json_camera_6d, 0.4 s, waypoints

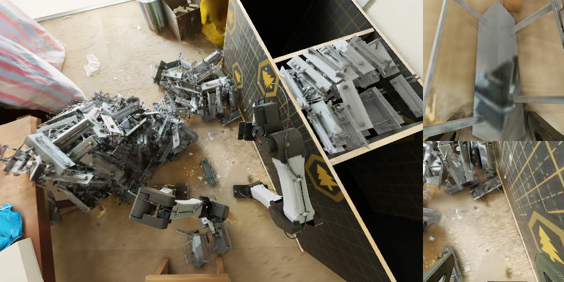R 170 -53 604, -2 -24 97, 100 -1 2, 92. L 17 448 785, 20 80 56, -95 30 -9, 73. Camera 887, 1 -26 -97
{"right": {"position": [0.170, -0.053, 0.604], "rotation": [-0.004, -0.971, -0.241, 1.000, -0.009, 0.019], "gripper": 0.092}, "left": {"position": [0.017, 0.448, 0.785], "rotation": [0.241, 0.515, -0.823, -0.950, 0.299, -0.091], "gripper": 0.073}}

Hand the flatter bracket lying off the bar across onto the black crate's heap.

{"right": {"position": [0.170, -0.053, 0.604], "rotation": [-0.004, -0.970, -0.241, 1.000, -0.009, 0.019], "gripper": 0.092}, "left": {"position": [0.006, 0.446, 0.798], "rotation": [0.273, 0.537, -0.798, -0.948, 0.290, -0.129], "gripper": 0.031}}
